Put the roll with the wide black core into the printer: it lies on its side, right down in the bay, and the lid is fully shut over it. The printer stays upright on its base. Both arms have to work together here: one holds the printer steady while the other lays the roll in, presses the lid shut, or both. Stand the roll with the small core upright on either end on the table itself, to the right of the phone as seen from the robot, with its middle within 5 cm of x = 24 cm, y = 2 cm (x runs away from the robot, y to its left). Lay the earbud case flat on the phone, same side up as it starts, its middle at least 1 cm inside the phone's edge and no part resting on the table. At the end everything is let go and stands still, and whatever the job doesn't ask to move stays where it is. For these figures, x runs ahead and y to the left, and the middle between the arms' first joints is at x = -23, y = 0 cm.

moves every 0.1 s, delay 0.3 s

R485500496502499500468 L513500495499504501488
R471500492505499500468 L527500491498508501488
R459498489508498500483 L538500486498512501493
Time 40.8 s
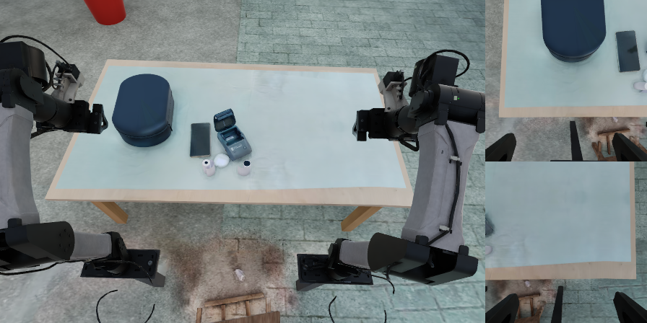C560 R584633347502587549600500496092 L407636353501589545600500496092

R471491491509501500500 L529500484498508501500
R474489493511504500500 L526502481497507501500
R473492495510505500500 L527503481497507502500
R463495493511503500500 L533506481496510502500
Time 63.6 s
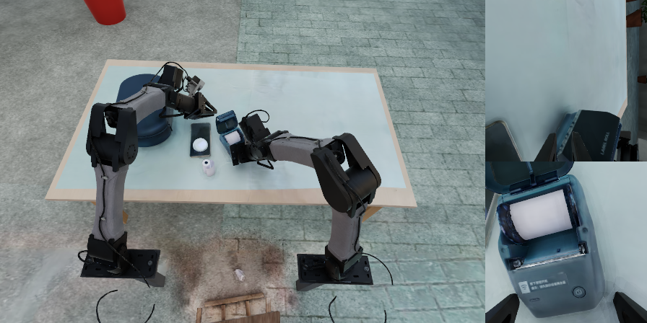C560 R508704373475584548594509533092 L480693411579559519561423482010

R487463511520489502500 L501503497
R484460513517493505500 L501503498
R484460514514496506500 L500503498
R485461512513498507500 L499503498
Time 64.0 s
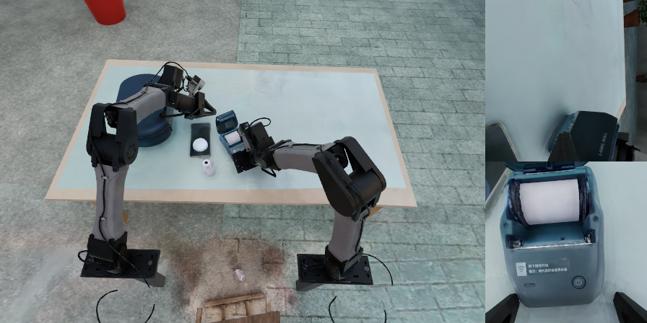C560 R509705372473581552589501545092 L481692411579558519561423481000

R486462511512498507500 L499502499
R486462511512498507500 L499502499
R487466510510499506500 L499502499
R491477507507499504500 L499502499
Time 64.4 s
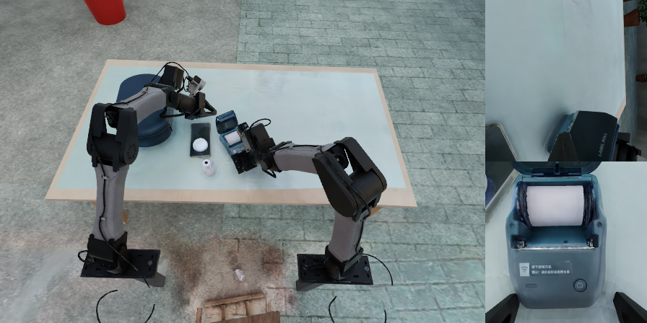C560 R508704373472579554588500547092 L481692411579558519561423481000

R495490504503500502500
R499497502
R499498502
R499498501
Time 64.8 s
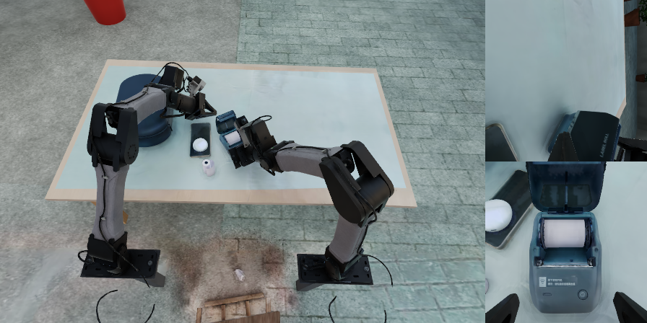C560 R505696375467573560588500548092 L481693411579558519561423481000

R499498501
R499498501
R499498501
R499498501
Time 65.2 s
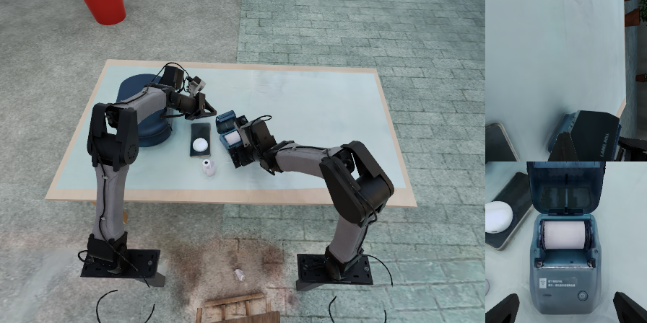C560 R505696375467573560588500548092 L481693411579558518561423482000

R499498501
hold
hold
hold
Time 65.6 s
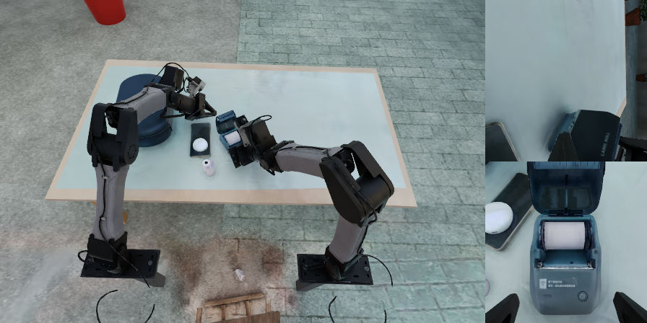C560 R505695375467572561588500548092 L481693410579558518561423482000

hold
R501505499
R501509499500499500500
R501513499
R500518499
R501522499
R502528497
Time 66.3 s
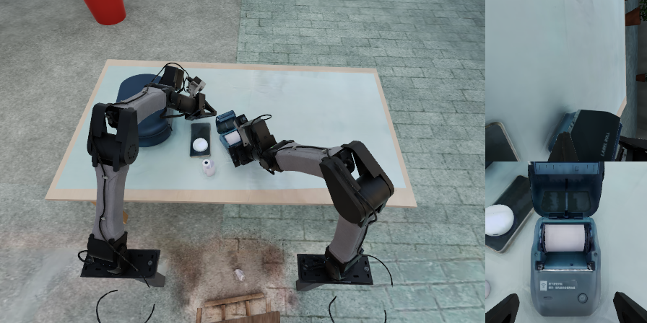C560 R505695376466572561588500548092 L481693410579558518561423482000

R503533495496499499500
R504536494496499498500
R504535494496499498500
R504534495496499498500
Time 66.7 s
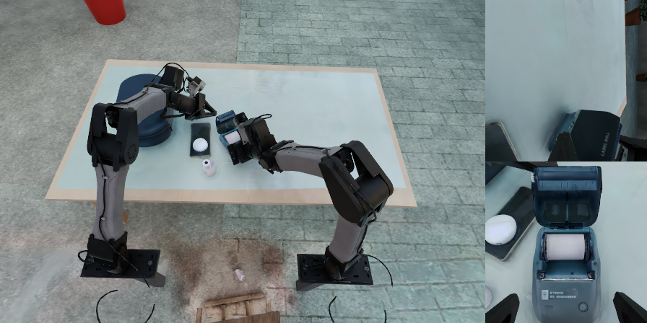C560 R504695377465569563588500548092 L481693410579558518561423482000

R504531494496499498500
R505528493496499498500
R505526493496499498500
R505525493496499498500
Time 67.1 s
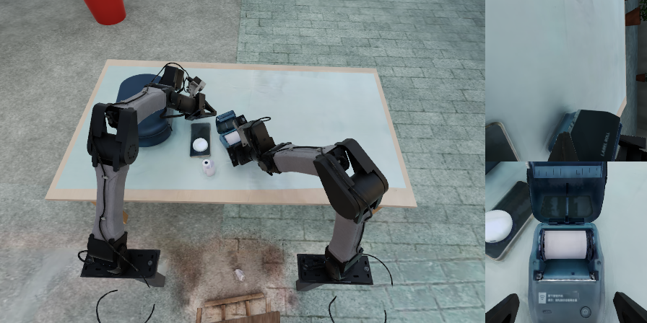C560 R503698378465569563588500548092 L481693410579558518561423482000

R505526492495499498500
R506526492495499498500
R505523493495499498500
R504514496497499499500
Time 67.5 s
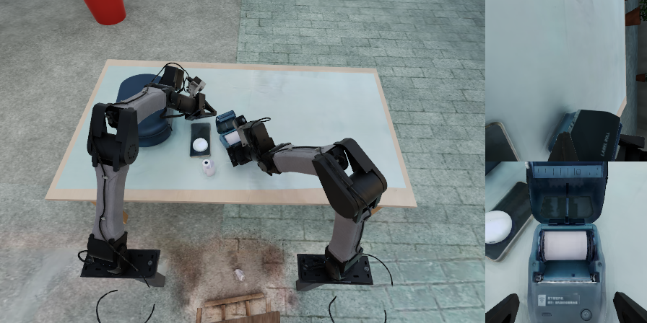C560 R503698378465569564588500548092 L481693410579558518561423482000

R500503499
hold
hold
R500499500500500500495
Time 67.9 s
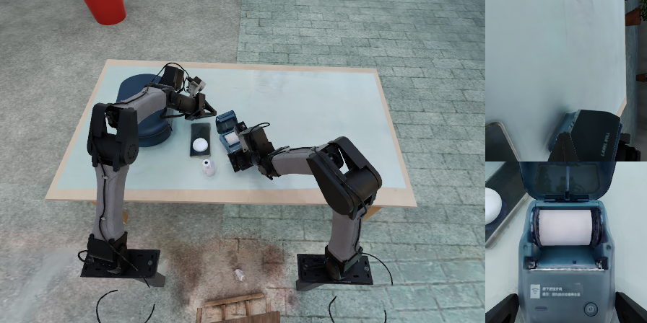C560 R504704376466572560587500549092 L481693410579558518561423482000

R500499500500500500495
R499499500500500500491
R500499500500500500495
R500499500500500500495
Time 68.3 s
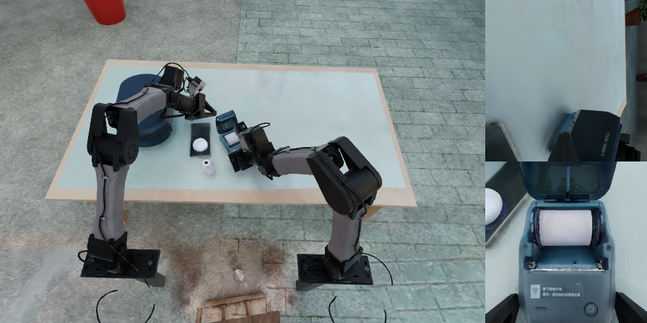C560 R504704376466572560587500549090 L481693410579558518561423482000

R500499500500500500495
R499499500500500500506
hold
hold
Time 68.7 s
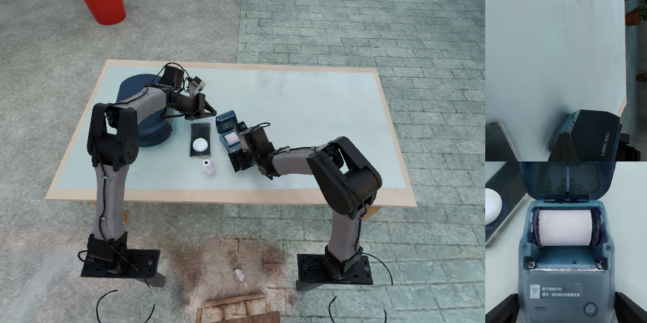C560 R504704376466572560587500549090 L481693410579558518561423482000

L502499497
L503498495
L504498493
L505497491
L507495490
L508489492
L508484493504499500500
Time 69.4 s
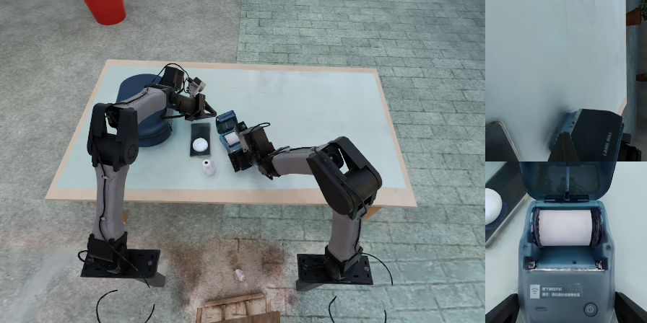C560 R504704376466572560587500549090 L481695409579559517561423483000

L508480494505498499500
L507477495505498499500
L507473497506498499500
L507471498507498499500
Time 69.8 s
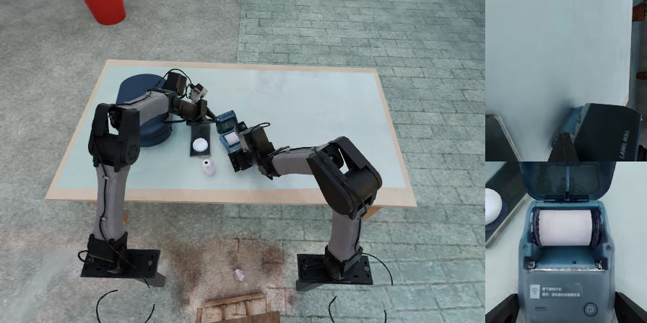C560 R504704376466572560587500549090 L482699405579560514562423485000

L506473497507498499500
L506474496507498500500
L507475495506498500500
L508476495506498500500
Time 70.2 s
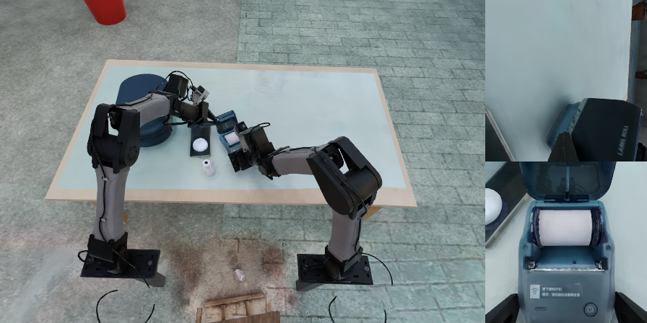C560 R504704376466572560587500549090 L483698403579560514561422485000

L509477493505498500500
L509478492505498500500
L509479492504498500500
L509480492504499500500
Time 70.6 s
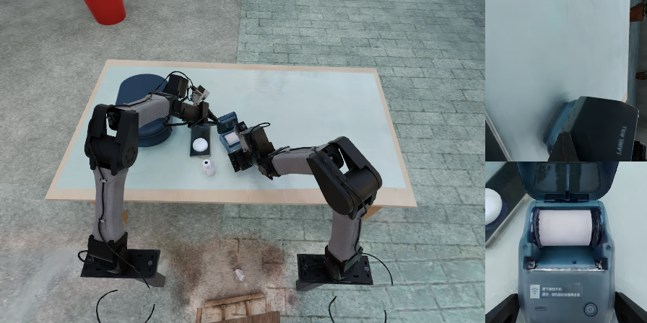C560 R504704376466572560587500549090 L484696402579560515561423484000

L509481491504499500500
L508482491504498500500
L507481491504498500500
L507479493505498500500
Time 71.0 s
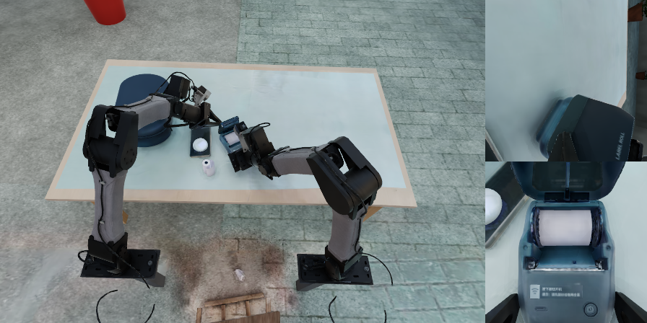C560 R504704376466572560587500549090 L486695400579560515561423484000

L506478496505498500500
L506477496506497500500
L506477495506497500500
L505478495506497500500
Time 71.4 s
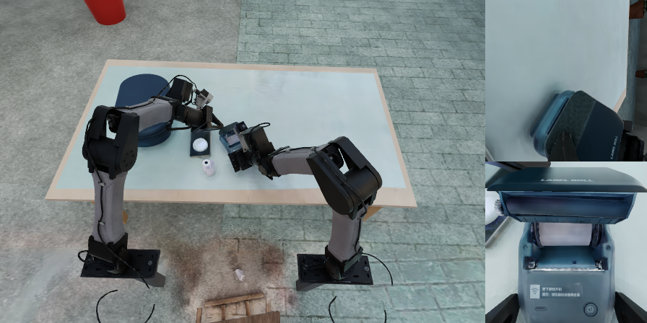C560 R504704376466572560587500549090 L488696397579560513561423484000

L506478495506497499500
L506479496506497499500
L505479497506497500500
L506478497506497500500
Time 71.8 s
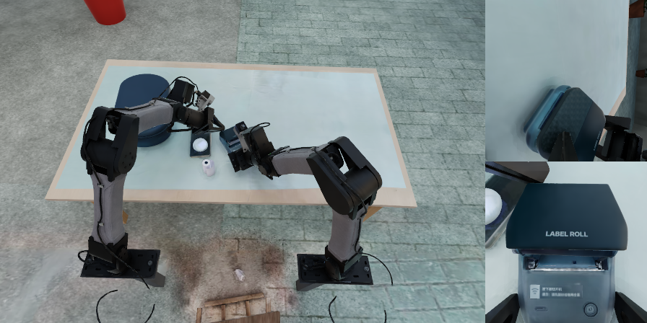C560 R504704376466572560587500549090 L489695394579560513561423484000

L506477497507497500500
L505477497507497499500
L505478497507497499500
L505479497507497499500
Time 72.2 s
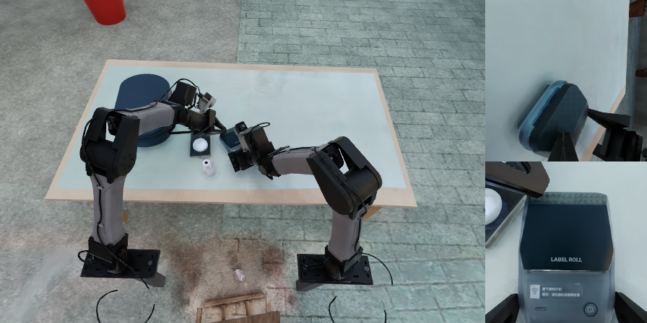C560 R504704376466572560587500549090 L490695392579560513562423485000

L505479498506497499500
L505479497507497500500
L505480497507496500500
L504480497507496499500
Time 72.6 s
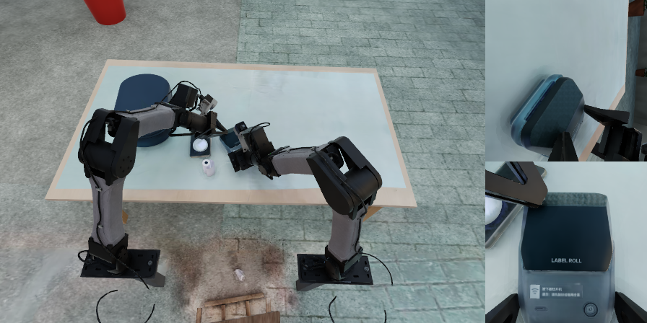C560 R504704376466572560587500549090 L492695389579560513561423485000

L505481498507496499500
L505482499507497499500
L505482500507497499500
L505482499507497499500
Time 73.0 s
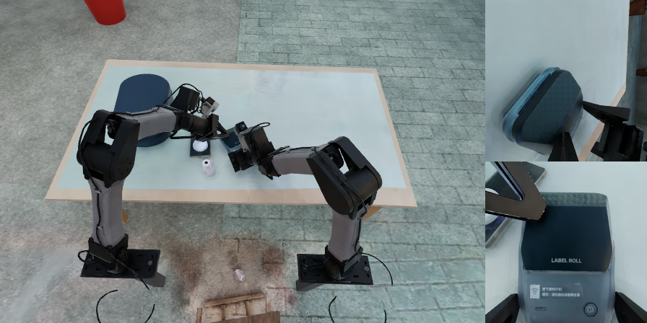C560 R504704376466572560587500549090 L493695387579560513562423485000

L505482498507497499500
L504482499507496499500
L504484500507496499500
L504485500507496499500
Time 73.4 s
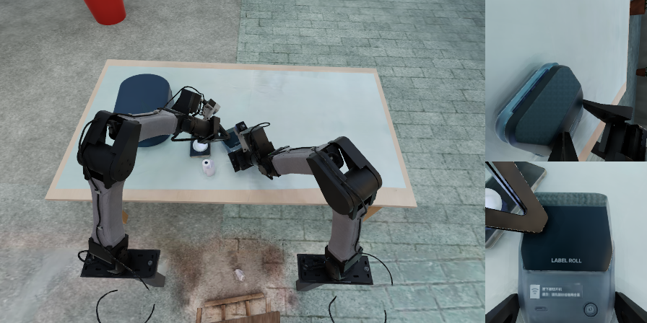C560 R504704376466572560587500549090 L494697385579560513562423484000

L503484501506496499500
L502486501506497499500
L502489502506497500500
L501491502506497500500
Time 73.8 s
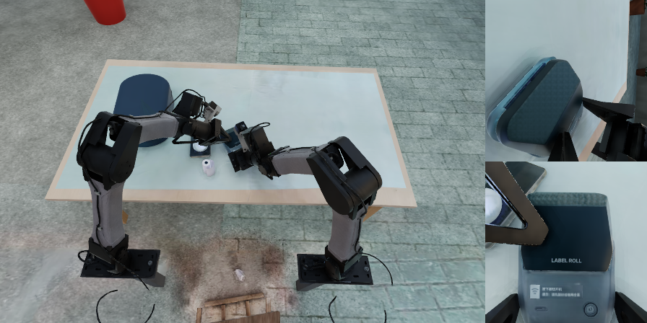C560 R504704376466572560587500549090 L495697384579560513561423484000

L501494502505497500500
L500497502505496500500
L500500501504496500500
L499502501504496501500
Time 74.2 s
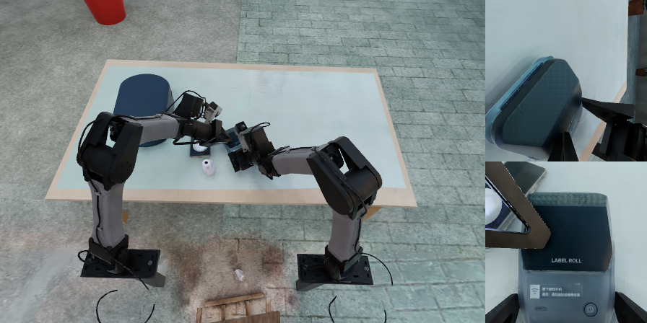C560 R504704376466572560587500549090 L496697384579559514561423482000

L500500500500500500500
L500500500
hold
hold
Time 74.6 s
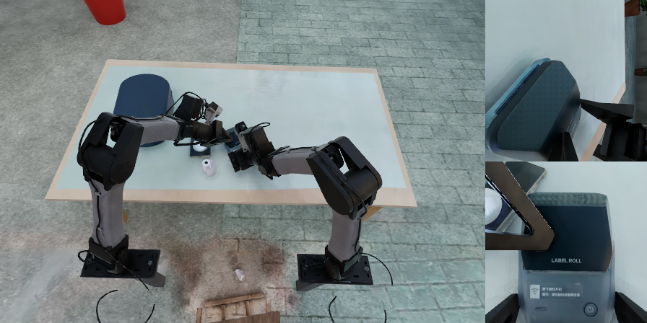C560 R504704376466572560587500549090 L496697384580558515560422481000

R500500500500500500514 L490489498
L479479496
L477475495
R501493500 L467467494
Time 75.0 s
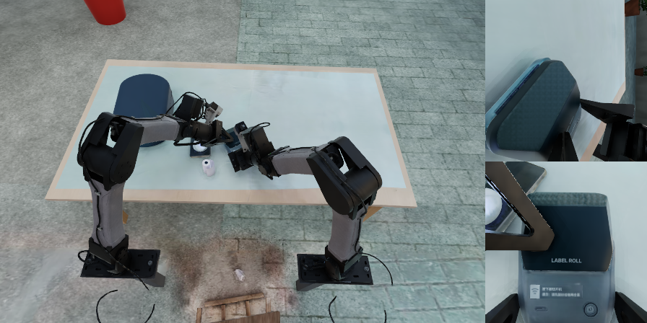C560 R504704376466572560587500549091 L496698383580558514560422481000

R501487499 L462462492503500499500
R501482499 L462461488504501498500
R501478497 L460465483503501498500
R501477497 L459471480
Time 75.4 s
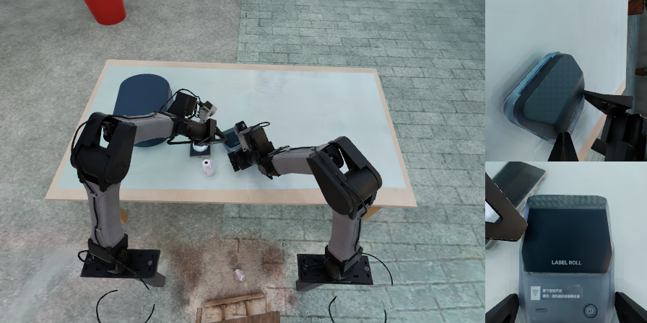C560 R504703376466572560587500549092 L488693383579559514561422483000

R501478495 L458473478
R502485495 L468478481
R494488487495500497500 L468478480
R484488480493501496500 L467477478501503499500
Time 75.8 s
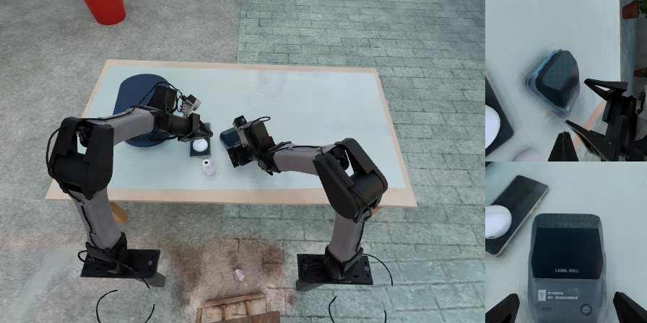C560 R503696377465571562587501549092 L476685381580558516560422482000

R475485475491501495500 L460475476
R482489477493502495500 L468477479
R484497475491504494500 L470475479501503499540
R485507472489506492500 L469474478501503499540
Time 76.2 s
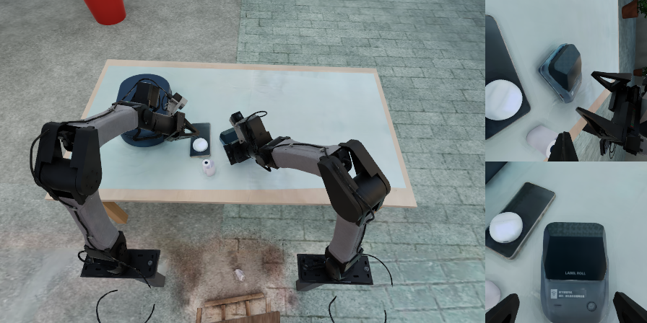C560 R496690374464573558586502551092 L463681379580558516561422483000

R478508470488505491500 L465470479501503499524
R482513474489504491500 L470469482503502498500
R490523475488505489495 L485473484503503498500
R497527478489506488495 L497480485503503498500
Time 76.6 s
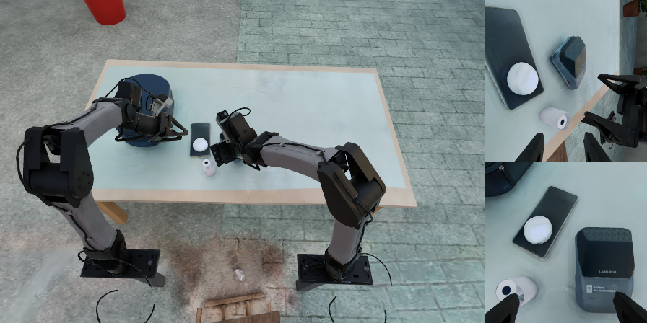C560 R486684368465576555586504550092 L452678376579559515561422484040

R496524480490505489491 L501483488502502498500
R496520481492504491491 L501483492503501498500
R499519484493504491491 L501483492503501498500
R501519486493504491491 L501482493503501498500
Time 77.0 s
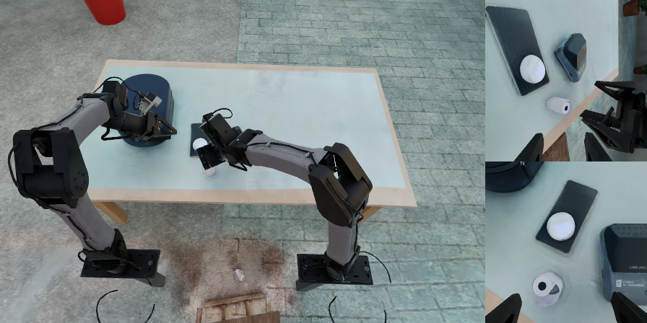C560 R480685363469581550587504548085 L450676374580559514561422483040

R501519488494503491491 L500485494503501498500
R502520488494503492491 L500491496
R502519488495502492491 L499498499
R502519488495502492491
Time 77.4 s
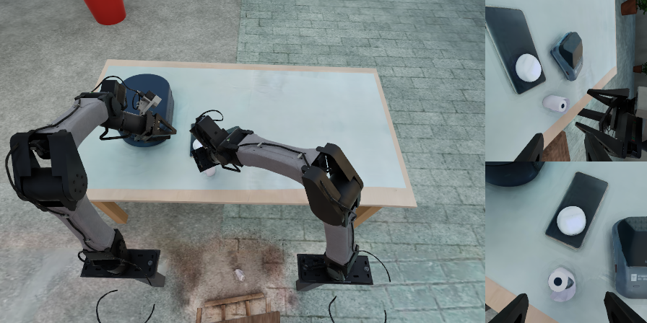C560 R477685361471583547588504547071 L450672372580558514559422480040

R503518489496502492491 L499502501
R505518491496502492492 L499502501
R507518493497502492495
R508518495497502492500
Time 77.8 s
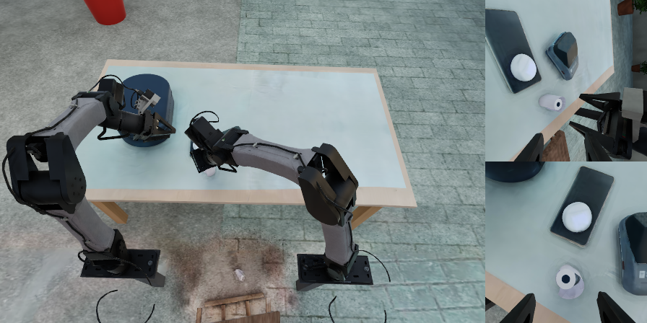C560 R475686359472584545588505546057 L450671372581557514559422479040

R508518495497502493500
R507518495497501493500
R506516495498501494500
R504510496499501496500
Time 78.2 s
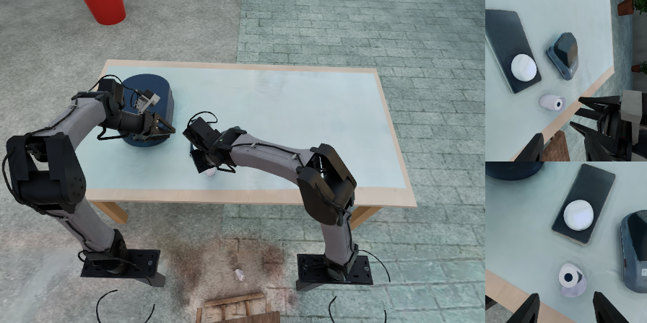C560 R475686358473585545589504545053 L450671372581557515559422479040

R503504498
R502501499
R502501500
hold
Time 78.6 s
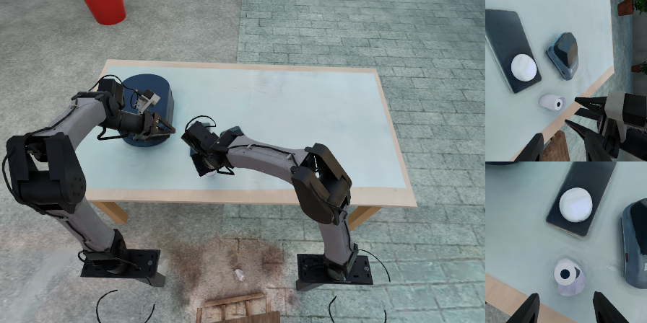C560 R476690357478587544589500545053 L450671372581557515559422479040

hold
hold
hold
hold
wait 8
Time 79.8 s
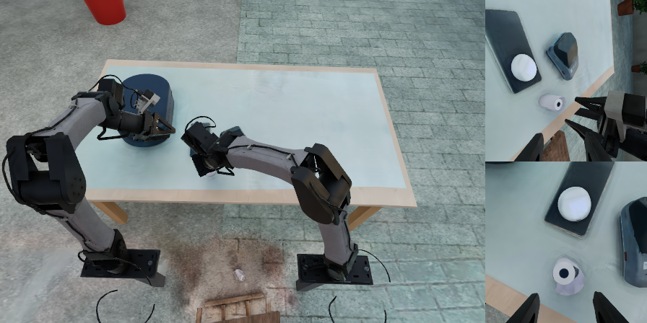C560 R477690357479587544590500544053 L450671372581557515559422479040

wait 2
R497506504
R495512507
R494514507
R492516509
R491514510
R490511511
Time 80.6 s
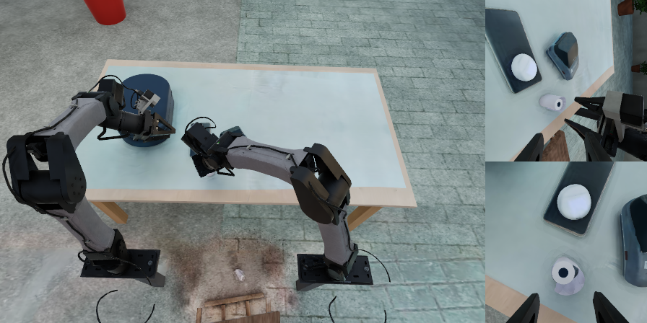C560 R477692357480588543590499544053 L450672372581557514559422479040

R489509511502499503500
R490506511502499503500
R490505511502499503500
R491506512502499503500
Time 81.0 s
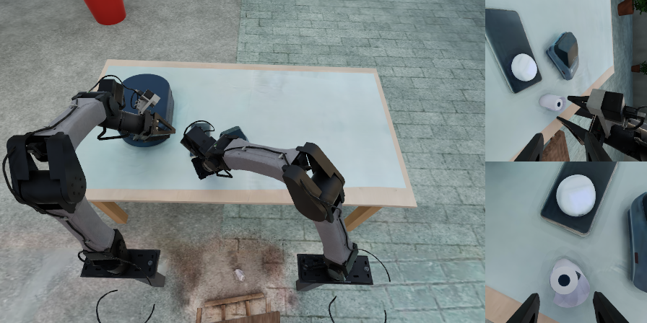C560 R476697358481589542590498544053 L450672372581557514559422479040

R491507512502499503500
R491504512502499503500
R492502511501499503500
R493499510501499503500
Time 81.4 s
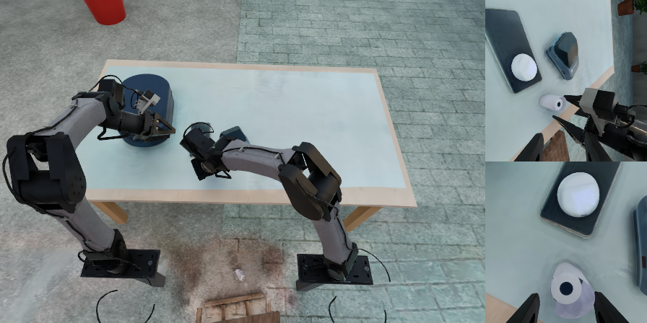C560 R475699358481588542590498544053 L450672372581557514559422479040

R493498510502499503500
R492497509502499503500
R492497509502499503500
R492497508501499503500
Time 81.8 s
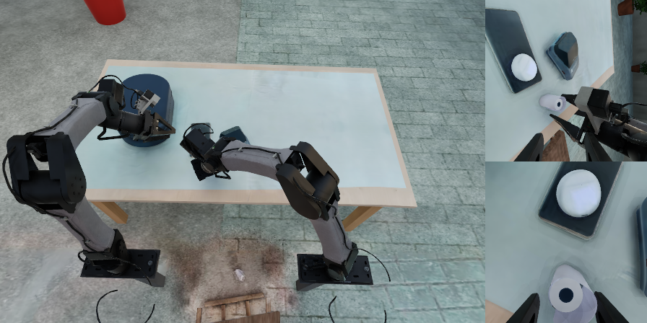C560 R475700359481589542590498544053 L450672372581557514559422479040

R493496507
R495496504
R497497502
hold
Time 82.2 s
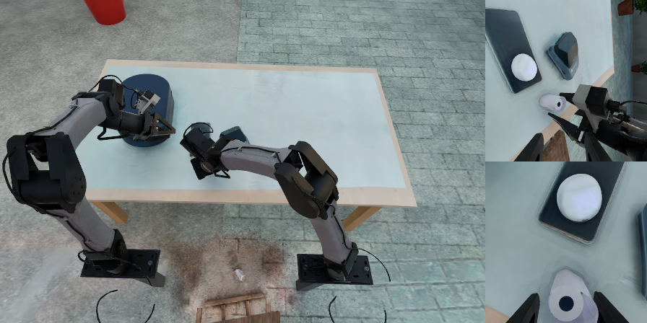C560 R474700360479588543590499544053 L450672372581557514559422479040

hold
hold
R500500500500500500495
R500500500500500499495
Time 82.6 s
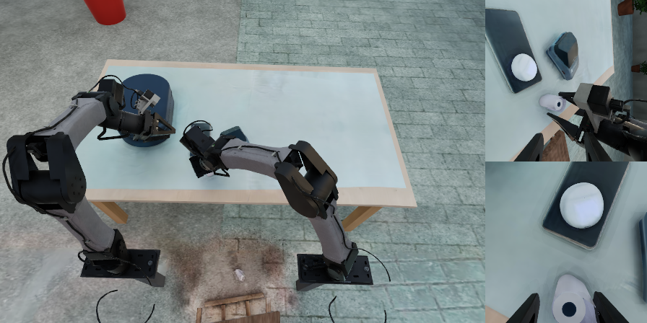C560 R473699361478588543589500545052 L450672372581557514559422479040

R500500500500500499491
R501500499500500499491
R502502498500500499491
R503503498500500499491
R503503498500500499491
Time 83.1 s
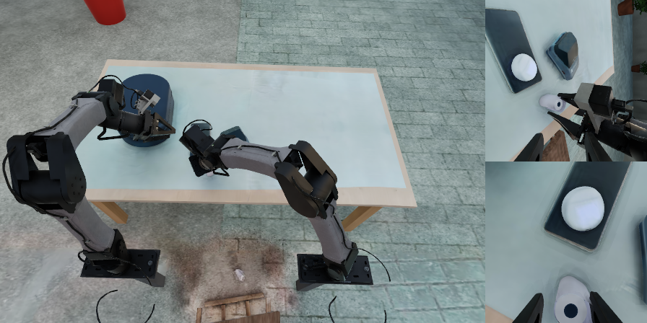C560 R473699361477587543589501545040 L450672372581557514559422479040

R503503498500500499491
R503503498500500499491
R503503498500500499491
R503502498500500499491
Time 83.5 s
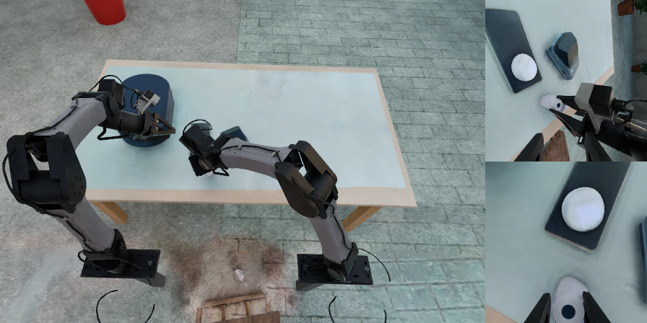C560 R473699361477587543589501545028 L450672372581557514559422479040

R503503498500500499495
R503502498500500499495
R503502498500500499495
R503502498500500499506
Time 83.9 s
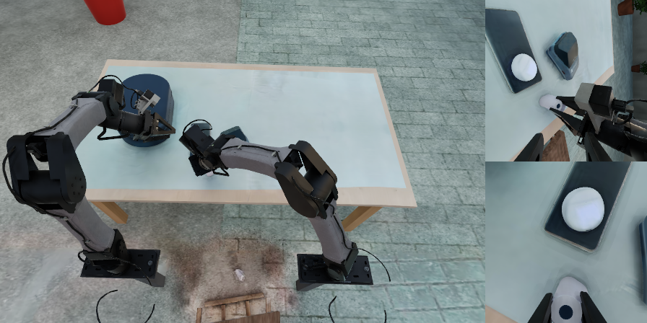C560 R473699361477587543589501545027 L450672372581557514559422479040

R503502498
R503502498
R503502498
R503502498
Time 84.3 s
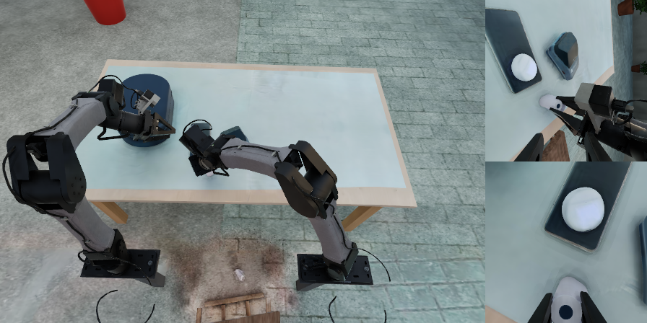C560 R473699361477587543589501545027 L450672372581557514559422479040

R503502498
R503502498
R502488499
R502473500
R496459514
R489446527
R489449538
R499470537497500497500
R508490528493500493500
R517500525492499493500
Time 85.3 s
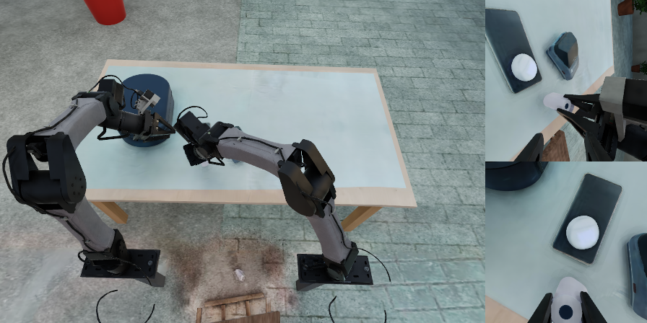C560 R466682370473583548589503545027 L450672372581557514559422479040

R524500524493498494500
R528498524494498495500
R529497528496498497500
R529499527496498498500
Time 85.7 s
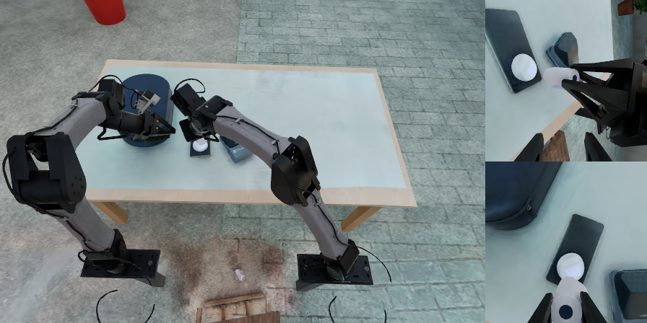C560 R470679384477585547590500543027 L450672372581557514559422479040

R530502525496497498500
R521501518496497499500
R521502518496497499500
R521503520497496500500
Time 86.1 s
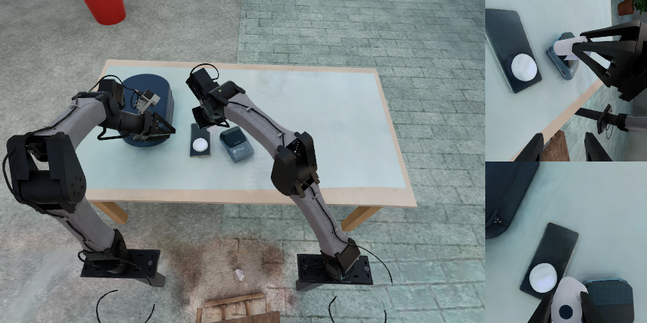C560 R478678394479586546591499542027 L450672372581557514559422479040

R523504521497496500500
R525512520496497500500
R522517517496498500500
R512526505496497500500
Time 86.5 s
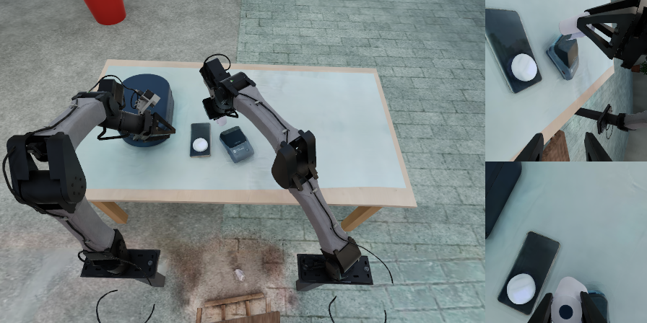C560 R486679405479586547590499543027 L450672372581557514559422479040

R502530498497497500500
R496519496499497502500
R490490504506498506500
R487475507509498508500
